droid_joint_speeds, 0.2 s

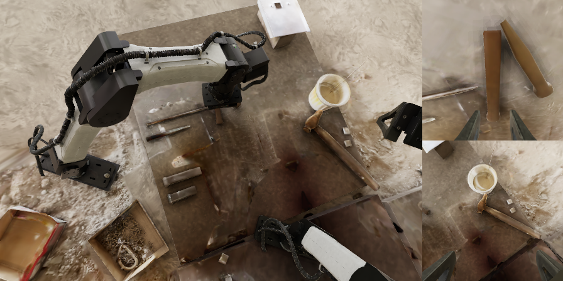R joints -13 77 99 -85 -6 -11, 271 -364 304, 46 0 -89, -1 -100 0, 93. L joints -47 126 104 -64 0 -73, 303 -1 49, 4 -5 -100, 45 -89 6, 34. Camera 7 3 701, 27 -3 -96, 31 -94 11

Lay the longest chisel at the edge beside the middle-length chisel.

[0.00, 0.00, 0.00, 0.00, 0.00, 0.00, 0.00, 0.00, 0.20, 0.03, 0.02, 0.00, -0.01, 0.64]
